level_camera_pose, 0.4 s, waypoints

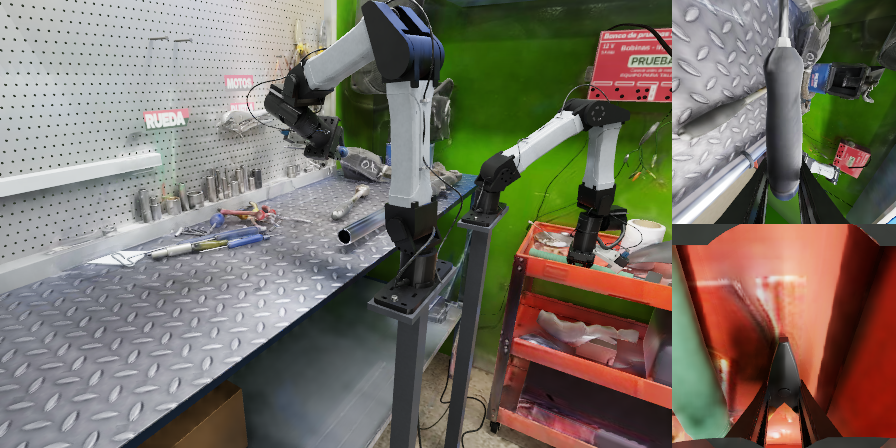R 727 566 1058, -1 100 -1, -56 -1 -83, 29. L 6 178 970, 47 54 70, 29 -84 45, 28. Camera 352, 0 36 93, 100 0 0
R682641514499600499444499417029 L502545492547554570529416545028

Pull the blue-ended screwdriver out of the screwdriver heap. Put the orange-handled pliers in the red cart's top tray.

R681642516498600500444499417012 L502545492547554570528416546012
